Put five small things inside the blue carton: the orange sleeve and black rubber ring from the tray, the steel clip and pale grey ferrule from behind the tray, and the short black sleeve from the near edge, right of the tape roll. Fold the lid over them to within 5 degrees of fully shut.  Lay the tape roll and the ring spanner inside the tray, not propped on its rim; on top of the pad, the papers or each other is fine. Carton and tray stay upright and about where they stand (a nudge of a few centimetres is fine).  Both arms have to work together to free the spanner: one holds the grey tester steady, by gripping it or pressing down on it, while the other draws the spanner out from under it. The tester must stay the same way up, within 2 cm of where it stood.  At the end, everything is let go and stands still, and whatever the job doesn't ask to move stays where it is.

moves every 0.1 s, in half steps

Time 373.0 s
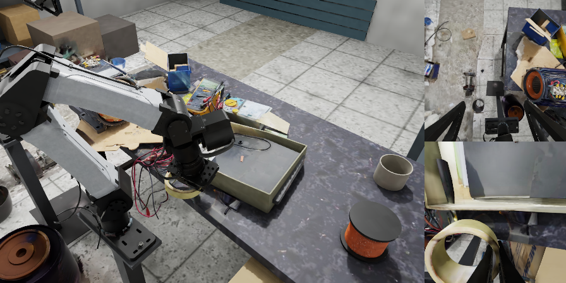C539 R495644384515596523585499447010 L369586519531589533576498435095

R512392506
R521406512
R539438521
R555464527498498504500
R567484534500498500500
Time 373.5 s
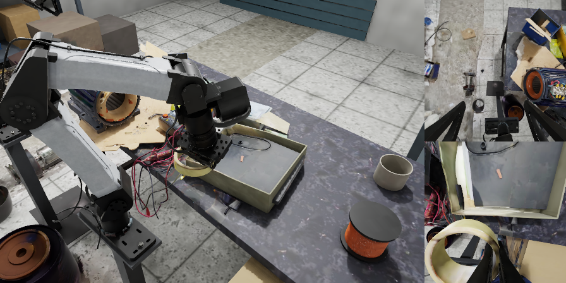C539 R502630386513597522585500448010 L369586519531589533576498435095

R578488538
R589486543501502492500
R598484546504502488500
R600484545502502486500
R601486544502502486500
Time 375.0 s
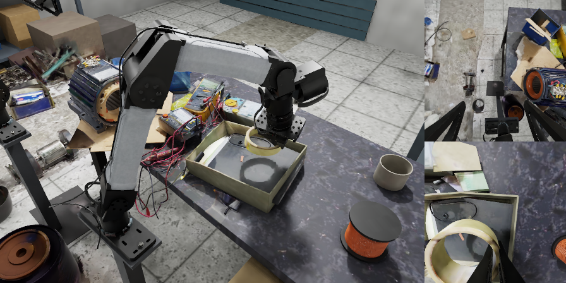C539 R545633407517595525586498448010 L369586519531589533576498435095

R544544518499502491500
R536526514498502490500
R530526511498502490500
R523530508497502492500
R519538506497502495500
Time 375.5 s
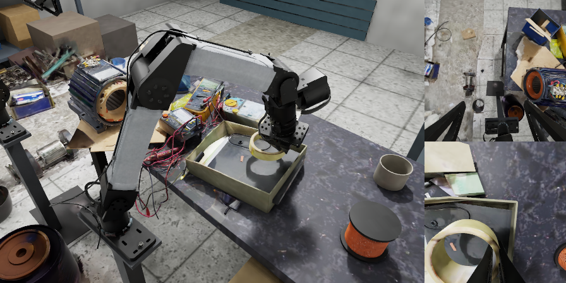C539 R548638408519595526586497448010 L369586519531589533576498435095

R518536505497502495500
R518534505497502495500
R516526506497502495500
R519526506497502495500
R516528506497502495500
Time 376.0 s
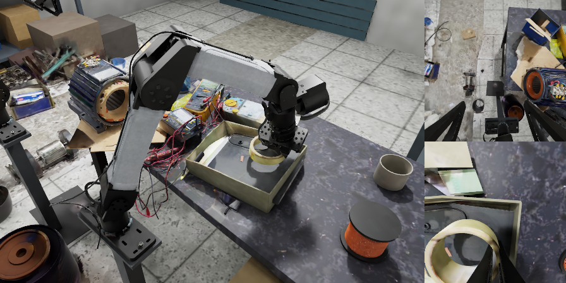C539 R548641408519595526586497448010 L369586519531589533576498435095

R516528506497502495500
R515524504497502495500
R516518506497502495500
R515514504497502495500
R515514504497502495500
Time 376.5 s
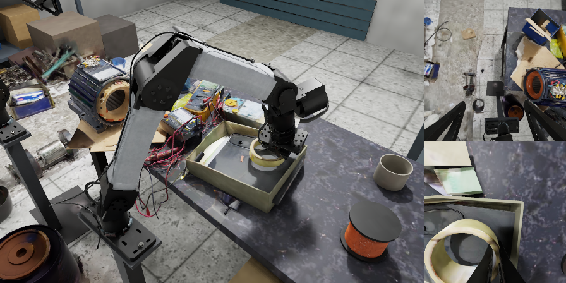C539 R549643408520595526586497448010 L369586519531589533576498435095

R513514505497502495500
R512514504
R512514504
R512512504
R513510505
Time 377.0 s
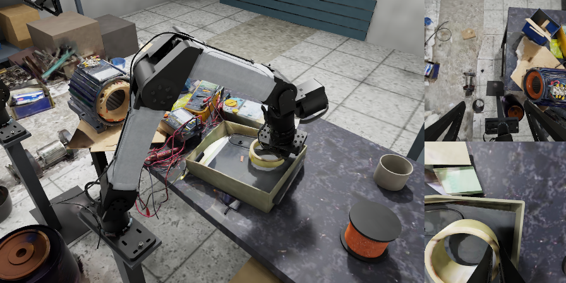C539 R548643408520595526586497448010 L369586519531589533576498435095

R515510504
R513510505
R513510505
R513510505
R513510505
R513510505
R512510504
R510506500
R507502500
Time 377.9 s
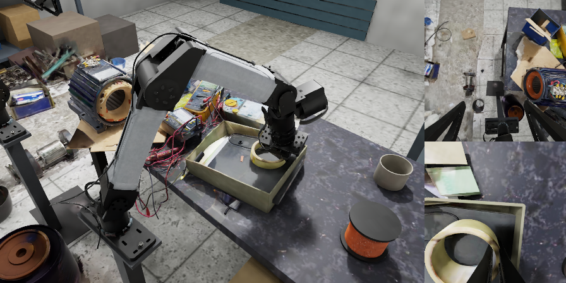C539 R550645409521595525585495448010 L369586519531589533576498435095

R504498499
R504496499
R503496500
hold
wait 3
R503496500500500500514
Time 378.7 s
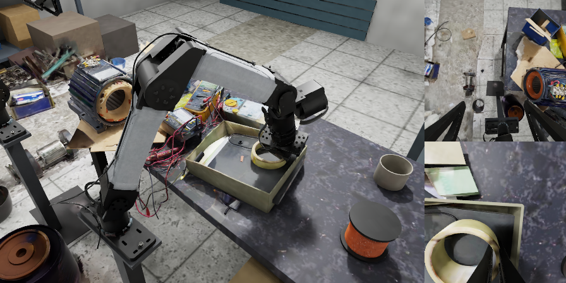C539 R550645409521595524585494448012 L369586519531589533576498435095

R501496502500500500512
R503496500500500500508
hold
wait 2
R504474502501500494500
R507452503505500489500
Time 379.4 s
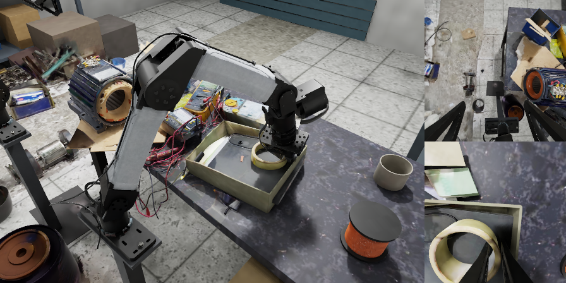C539 R550644409522594524585494448022 L369586519531589533576498435095

R500422493507500483500
R497392485509500474500
R484386467508500473500
R470404450506498477500
R458444432500500483500
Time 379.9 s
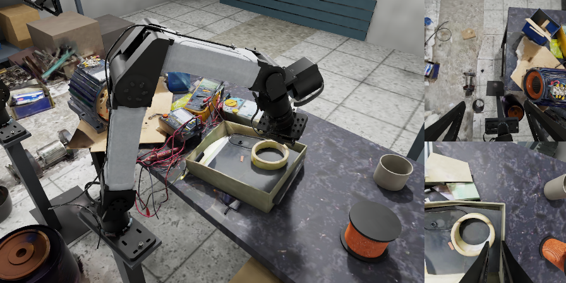C539 R549629405534590528583485446022 L369586519531589533576498435095

R453470426498498487500
R448480429498496487500
R450476435499494484500
R450476439497494482500
R448478443499494481500
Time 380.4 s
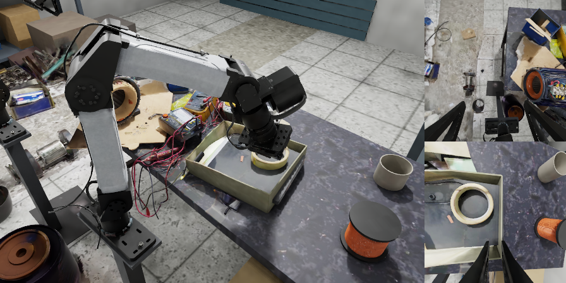C539 R538627391539589525581480446022 L369586519531589533576498435095

R445486446497494482500
R443490447499494484500
R441496451497492482500
R441502454497492482500
R440516459497492485500
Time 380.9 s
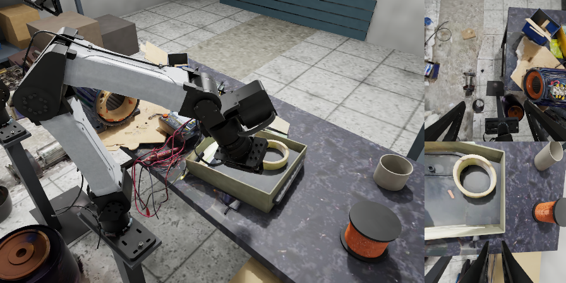C539 R526628379545587522579472446022 L369586519531589533576498435095

R443524464498492490500
R455542473497492500500
R462556480497492507500
R473562492500492514500
R479562498501494519500
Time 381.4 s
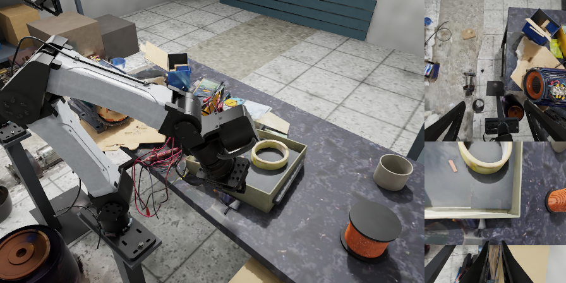C539 R517637373540590519582475448022 L369586519531589533576498435095

R487554502503494518500
R490536502502496510500
R488528504504496509500
R488526504504496509500
R487530502502496510500
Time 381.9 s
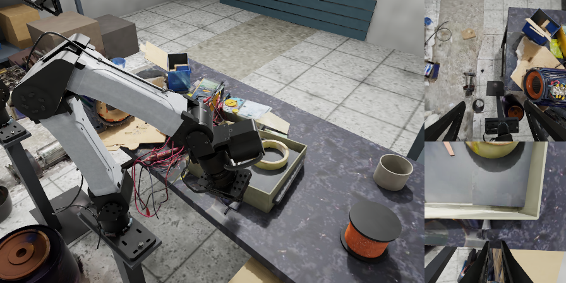C539 R516644373531593519584483448022 L369586519531589533576498435095

R487526502504496509500
R488522504503498508500
R490516502503498505500
R488516504503498505500
R488518504505498507500
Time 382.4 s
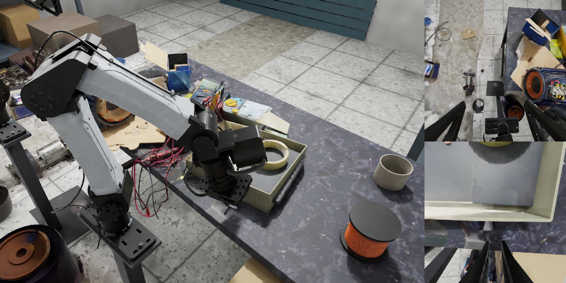C539 R515647373527595519585486449022 L369586519531589533576498435095

R485520503505498507500
R486516505505498507500
R488510504
R488506504
R488506504
R488506504
R491506504
R488506504
R488506504
R491504504
R488504504
R491504504
R491504504
R491504504
R491504504
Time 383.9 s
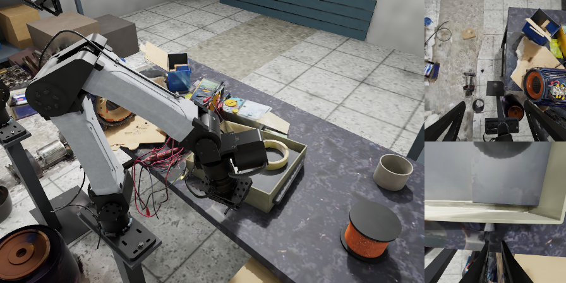C539 R515649373524595519585488449022 L369586519531589533576498435095

R491504504
R490504502
R490504502
R494502502
hold
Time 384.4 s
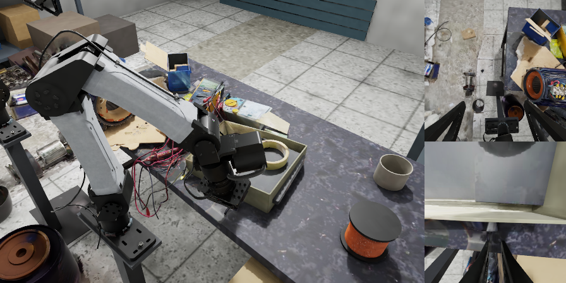C539 R514650373523595520585490449022 L369586519531589533576498435095

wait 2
R496504501500498500500
R493510500500498503500
R493512500499500506500
R494514499500500507500
R493518500499500508500
R493516500500500507500
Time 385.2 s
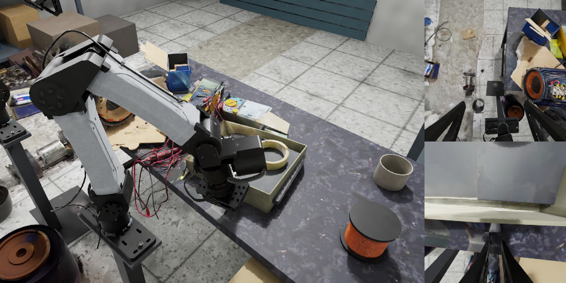C539 R512652373520596521586493449022 L369586519531589533576498435095

R493516500500502507500
R492518499499502508500
R492516499499502508500
R492514499500502507500
R493512500500500507500
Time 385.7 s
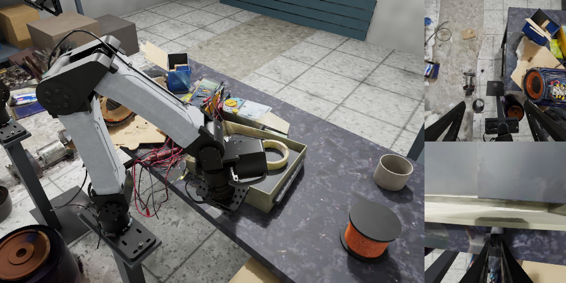C539 R512654373517596520586496449022 L369586519531589533576498435095

R492514499500500507500
R492516499500502507500
R492514499500502507500
R491514501500500507500
R490514500499500508500
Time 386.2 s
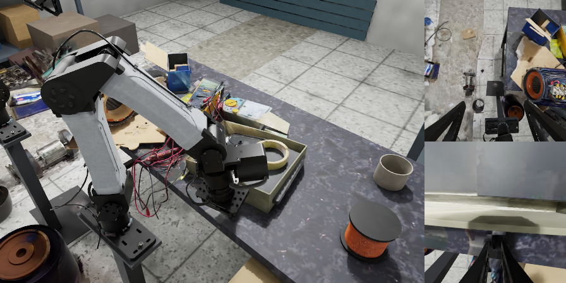C539 R511656373514597520586498449022 L369586519531589533576498435095

R490516500499500508500
R500500500500500500500
hold
R500498500
hold
R500498500500500500495
R500498500500500500495
R500498500500500500494
R500500500500500500494
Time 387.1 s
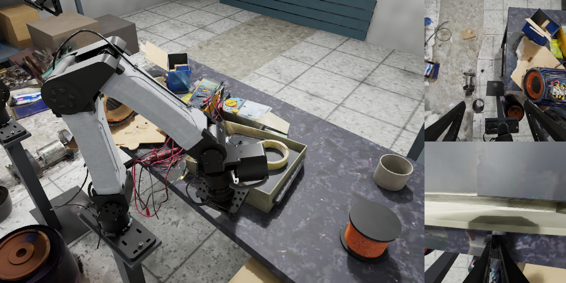C539 R511656373514597520586498449015 L369586519531589533576498435095

R500498500500500500494
R500498500500500500495
R500498500500500500495
R500498500500500500495
R500498500500500500495
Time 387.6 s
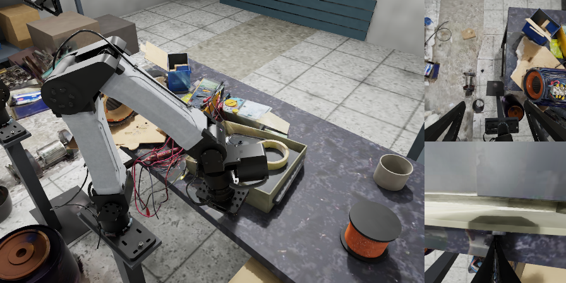C539 R511656373514597520586498449004 L369586519531589533576498435095

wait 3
R500500500500500500507
R500500500
hold
hold
R507480500500500493500
R514460500500500483500
R524432500501500470500
R530414501501500460500
R528400505501500456500
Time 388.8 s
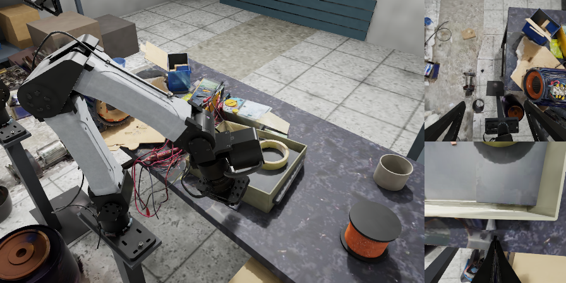C539 R515645373530593521584484449004 L369586519531589533576498435095

R524394510502498454500
R519404528504496461500
R518414546506494467500
R516436569507492478500
R519448577509494484500
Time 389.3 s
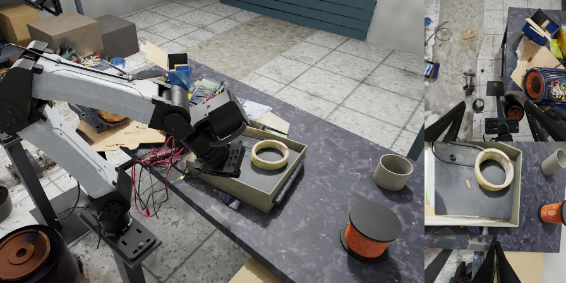C539 R516630382547584527583468454004 L369586519531589533576498435095

R519460580509496491500
R522468580510498493500
R520474581509498496500
R517476583509500496500
R512474584510500493500
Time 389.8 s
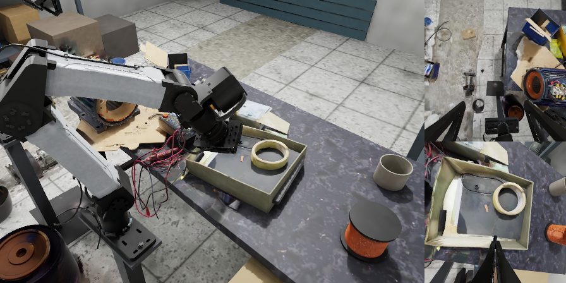C539 R515628399542583536588472461004 L369586519531589533576498435095

R511472585510500493500
R508470585511502495500
R507470588511502495500
R505468587513502494500
R503468588513500494500
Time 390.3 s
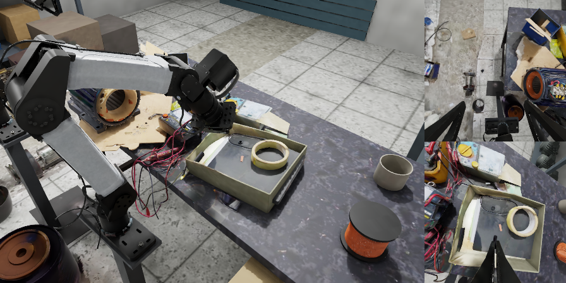C539 R510626416537582543591476467004 L369586519531589533576498435095

R503466588513500494500
R505464591514500495500
R504462593514500495500
R502462594514500495500
R499462593514500495500
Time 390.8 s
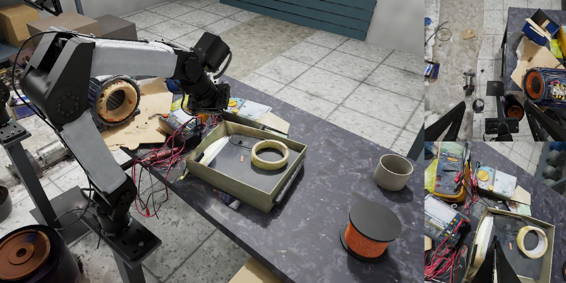C539 R506622433532581549594479473004 L369586519531589533576498435095

R498462594514500495500
R498462594514500495500
R499462596515500497500
R497464597515500497500
R497464597515500497500
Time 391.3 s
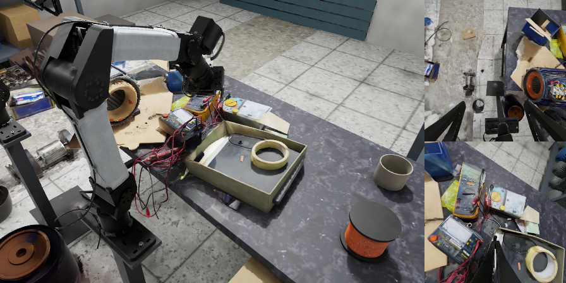C539 R502618450526579555596483479004 L369586519531589533576498435095

R493466598515498497500
R493466598515498497500
R492466601513498498500
R492466601513498498500
R489470600514498500500
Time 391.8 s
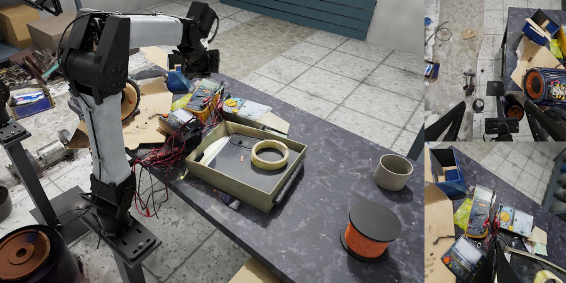C539 R498614468522576561598485484004 L369586519531589533576498435095

R486476595513496501500
R483480595511496502500
R481482599511494502500
R477484599511494502500
R475488598512494504500
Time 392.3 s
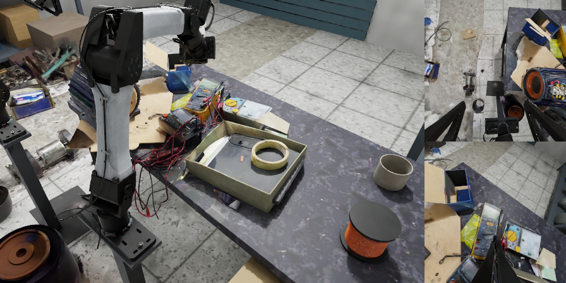C539 R494612485517573566599487489004 L369586519531589533576498435095

R474492596511494505500
R474494596511492505500
R473496597511492505500
R468500598511490505500
R463506594511490505500
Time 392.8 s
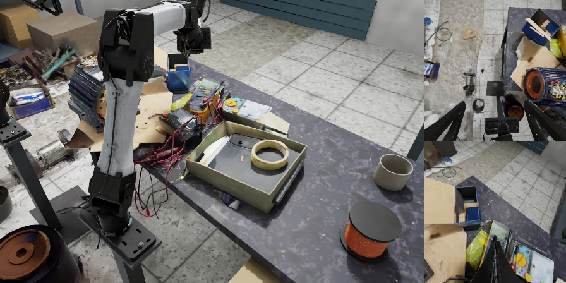C539 R489611503510570571599489496004 L369586519531589533576498435095

R460508593509490506500
R455514590509490506500
R454516588510490508500
R449522584510490508500
R446524584510490508500
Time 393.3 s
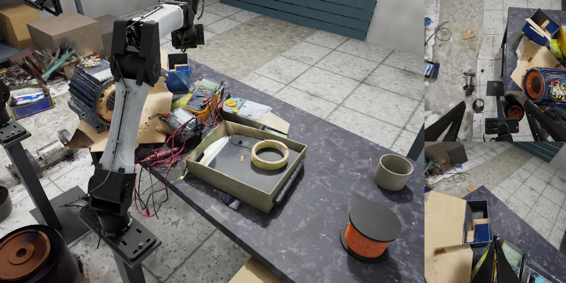C539 R480614519502567574600493504004 L369586519531589533576498435095

R443530579509490506500
R441534576507490507500
R446544562505490507500
R455548551503492508500
R465552537500496507500
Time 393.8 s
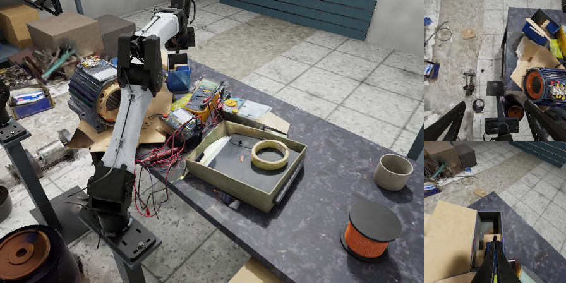C539 R471621531493565576599496512004 L369586519531589533576498435095

R476546529499498506500
R482538523
R484532519
R487528516501500502500
R488530518
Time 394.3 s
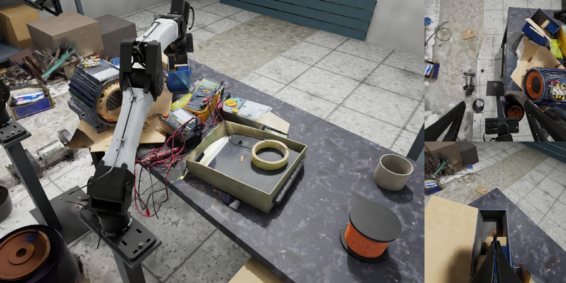C539 R469627532491566574599498514004 L369586519531589533576498435095

R488526518
R490526517501502502500
R490524517
R490528517
R491524516
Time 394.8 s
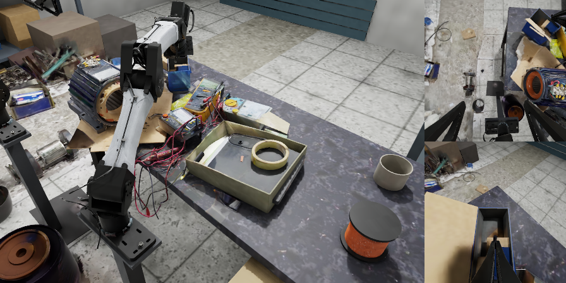C539 R468629533491567573599498514004 L369586519531589533576498435095

R491522516
R493518515
R493518515
R493516515
R494512516
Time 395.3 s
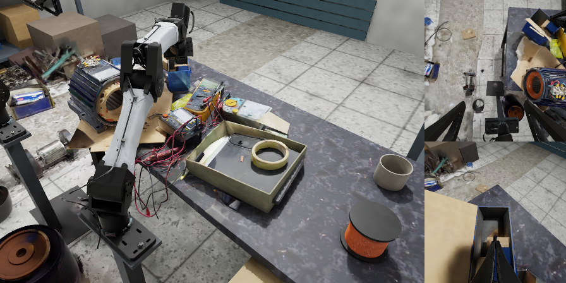C539 R468630532491568573599498514004 L369586519531589533576498435095

R493510517
R491512516
R491510516
R494510516
R491512516
R491512516
R493512515
R493512515
R493510515
R494506516
R494506516
R493506517
R494506516
R494506516
R493506517
R493506517
R494506516
R493506517
R494506516
R493520517503502500490
R494532519501502502496
R494546519500504503497
